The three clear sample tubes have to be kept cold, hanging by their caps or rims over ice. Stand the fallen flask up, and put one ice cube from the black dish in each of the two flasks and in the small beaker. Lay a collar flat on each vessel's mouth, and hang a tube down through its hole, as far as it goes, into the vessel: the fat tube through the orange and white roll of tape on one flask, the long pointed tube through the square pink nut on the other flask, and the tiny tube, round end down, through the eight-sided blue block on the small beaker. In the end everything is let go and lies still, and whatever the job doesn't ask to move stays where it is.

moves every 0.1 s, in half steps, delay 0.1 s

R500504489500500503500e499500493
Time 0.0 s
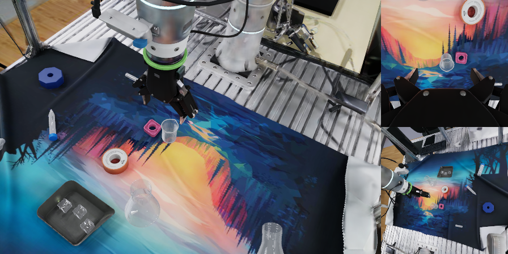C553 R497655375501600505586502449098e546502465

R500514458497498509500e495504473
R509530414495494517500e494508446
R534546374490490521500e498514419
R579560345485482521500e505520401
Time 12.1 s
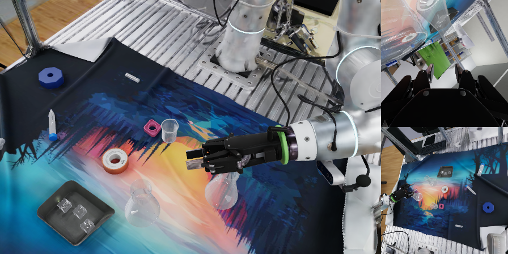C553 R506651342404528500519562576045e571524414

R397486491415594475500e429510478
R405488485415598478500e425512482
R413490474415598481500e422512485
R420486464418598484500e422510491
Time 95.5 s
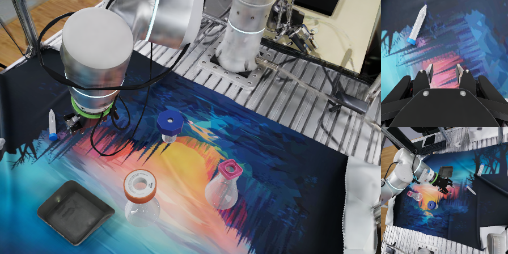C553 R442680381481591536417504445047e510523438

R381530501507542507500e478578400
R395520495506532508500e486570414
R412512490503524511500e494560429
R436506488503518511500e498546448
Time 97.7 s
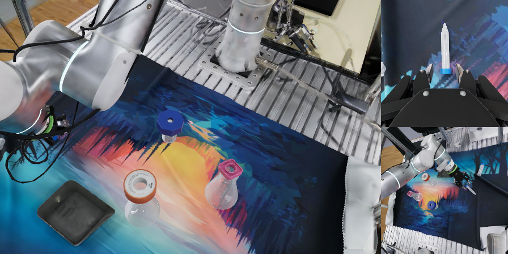C553 R419691380487588545404501471047e505542416

R500512503
R500510503
R499510501
R499506501500500503460
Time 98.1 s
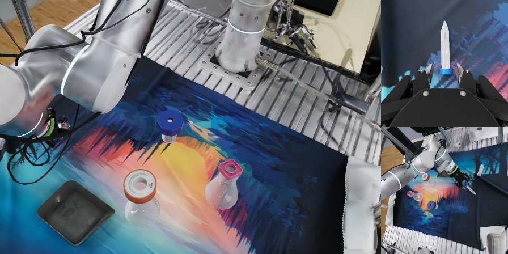C553 R419693381487588545404501471047e505543416

R499502501499500501460
R503500503500500500460
R500496500500500500473
R500496500500500500479
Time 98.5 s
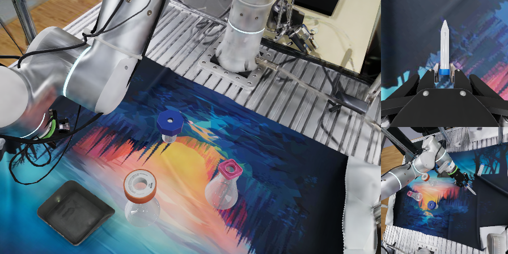C553 R419694381487588545404500471022e505543415

R499498499500500500479
R499486499500500500479
R500476500
R500468497
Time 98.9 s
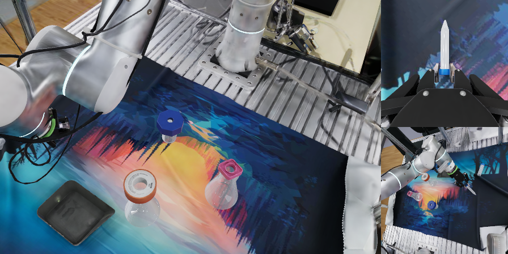C553 R419691381487588546404500471022e505543416

R500474494
R500488497
hold
hold
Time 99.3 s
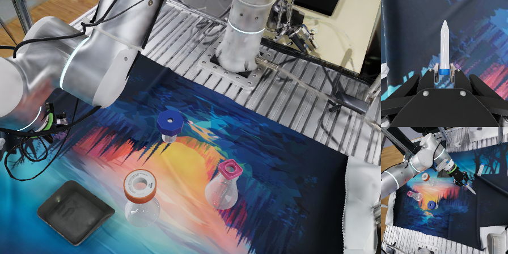C553 R419688381487588545404500471022e506541417

hold
R508500497500500497490e499498501
R525498494498498490490e499498504
R548492485497494480490e499494507
R570484477495490470490e497492511
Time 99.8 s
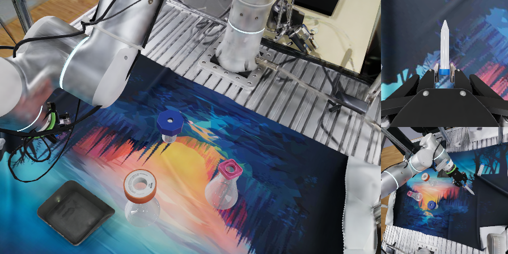C553 R425688381493589545405508469022e506541417

R592476461491488463490e497490514
R614464447487484456490e497488517
R634450435483478449490e496486518
R649436425477474444490e496484521
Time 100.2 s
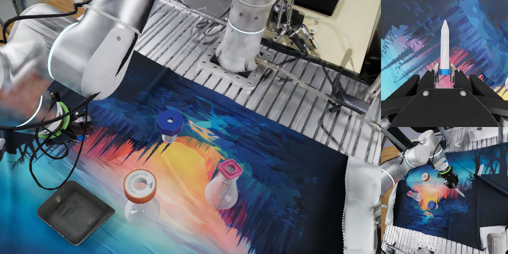C553 R449683374518590540418536456022e505539420

R658418416470470442490e495484523
R662398415465466441490e496484524
R662380418461462440490e496484524
R653368424458462442490e496486521
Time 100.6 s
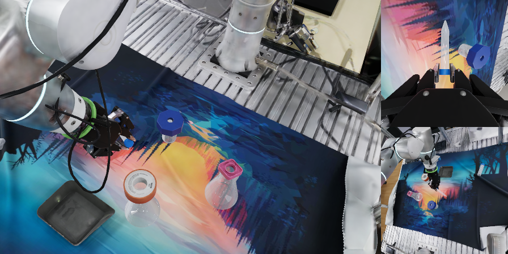C553 R485665360549582530454553429022e504536424

R639362435458462448490e496486521
R621362448459464454490e497486520
R604370459461468459490e499488518
R580388472467474468490e499490516
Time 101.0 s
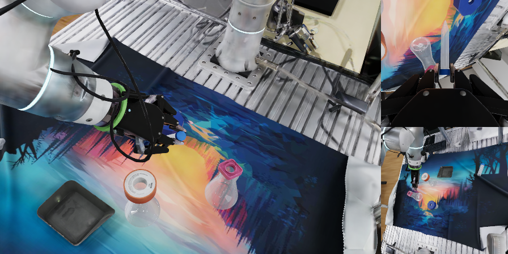C553 R512639351569568524494539408022e504534427

R555414481473480476490e499492513
R530446490483488486490e499496507
R507478496496496496490e499498504
R499496499
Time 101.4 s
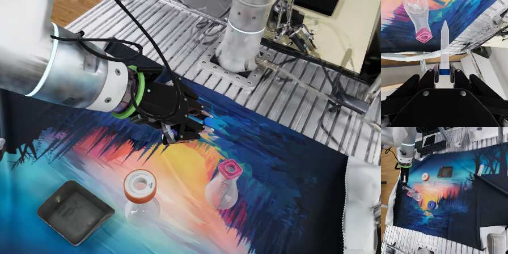C553 R520627348574563523507527404022e504533429

hold
hold
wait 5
R521504493491494492490e497502500
R570510477473480473490e493514490
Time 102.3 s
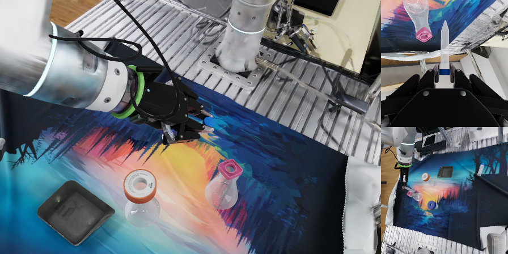C553 R521627348575562523509525404022e503534428

R610516468459470459490e488526480
R600518478470476465490e490526479
R555514492489490483490e496514487
R518506498
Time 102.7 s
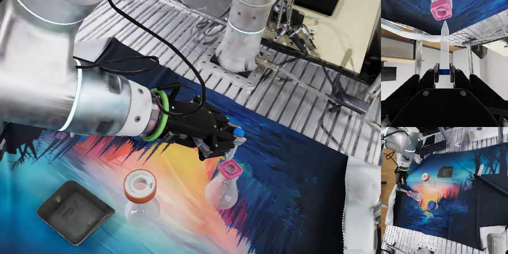C553 R537629343584550523527500404022e502537426

hold
hold
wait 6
R500512500
R500524500
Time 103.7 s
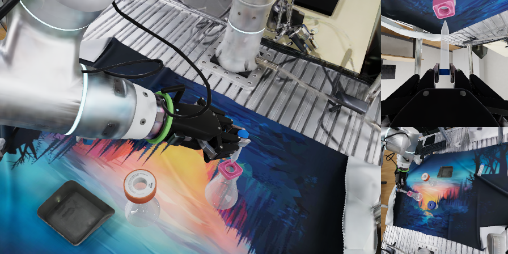C553 R538630342584550522527499404022e502537426

R501530501
R501530504
R501526504
R503524503
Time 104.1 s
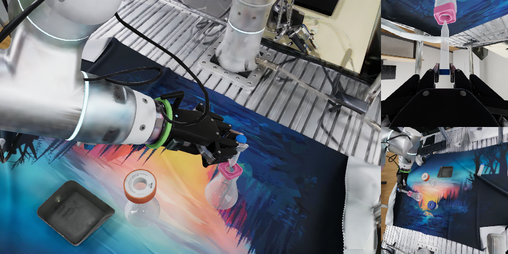C553 R538634342584550522526499404022e501538425

R501524501
R503524503
R501524501
R503528503
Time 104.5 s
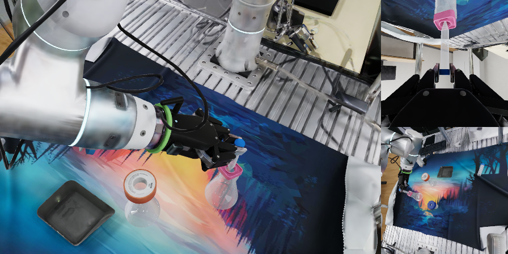C553 R538637342584550522526499404022e501539424

R503534503
R503538506
R503538506
R501536504
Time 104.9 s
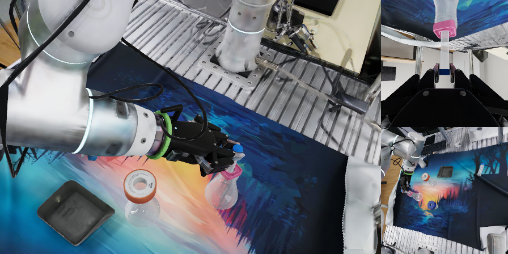C553 R538643342584550522526498404022e500541423

R503530503
R503530503
R503532503
R503534503
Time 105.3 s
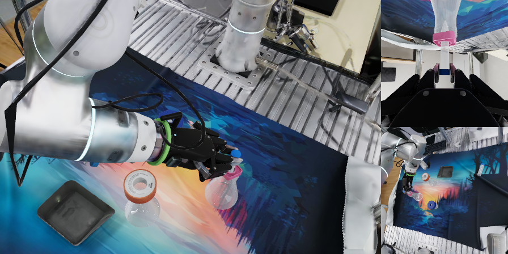C553 R538648342584550522526498404022e500542422

R504532504
R503528506
R501524504
R503524503
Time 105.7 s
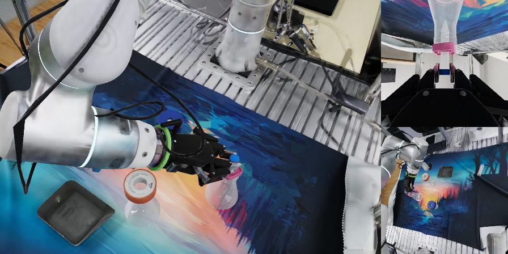C553 R538653343584550522526499404022e499544421

R503520503
R503516503
R500512503
R500510503500498500514
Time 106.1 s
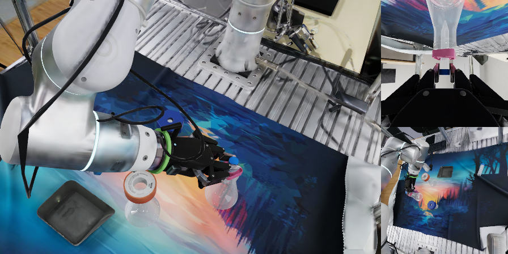C553 R538655343584550522526499404022e499545420

R501508501500500500512
R501506501500500500512
R501504501500500500506
R500492500500500500523
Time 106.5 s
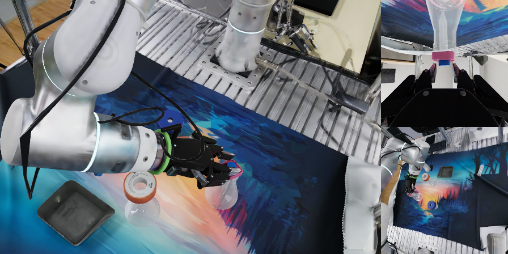C553 R538656343584550522527498404033e499545420

R500478500500500500523
R500476500500500500523
R497476497500500500509
R499476499
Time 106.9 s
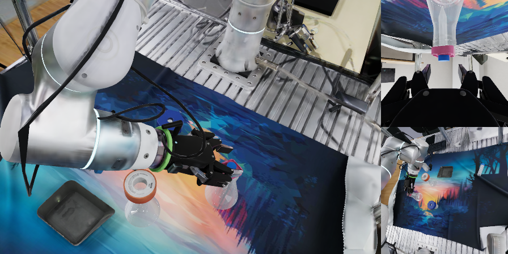C553 R539652343584550523527499404056e500544421

R497484497
R497490497
R499496499
hold
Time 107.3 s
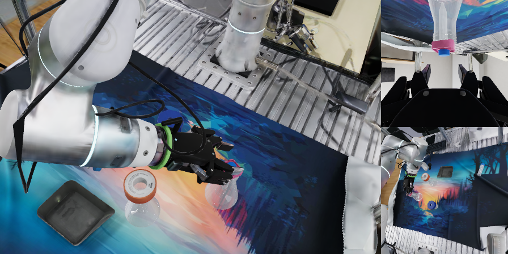C553 R538650343584550523527499404057e500543422

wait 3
R465502496494502506500e499494507
R374506489478502520500e496482524
R255504487461504540500e492468545
R165482499454508556500e491456564
R268476505474508538500e495468545
